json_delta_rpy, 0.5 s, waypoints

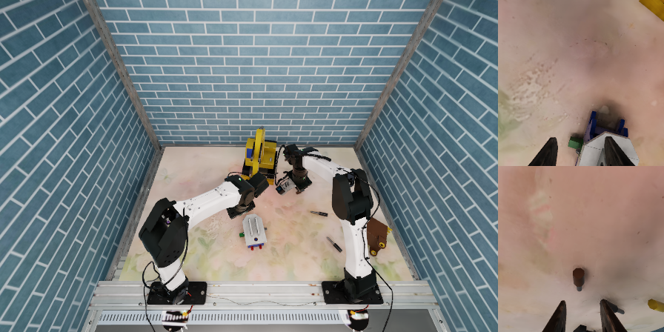R 425 -179 56, 11 -17 -98, 88 47 2, 34. L 279 103 117, 31 15 -94, 46 -89 0, 45. Camera -130 62 874, 64 -1 -77, 0 -100 1

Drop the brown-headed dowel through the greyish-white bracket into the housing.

{"right": {"position": {"x": 0.2, "y": -6.0, "z": -39.1}, "rotation": {"roll": -0.8, "pitch": 0.6, "yaw": -0.5}, "grip": 0.37}, "left": {"position": {"x": -0.1, "y": 0.1, "z": 0.1}}}
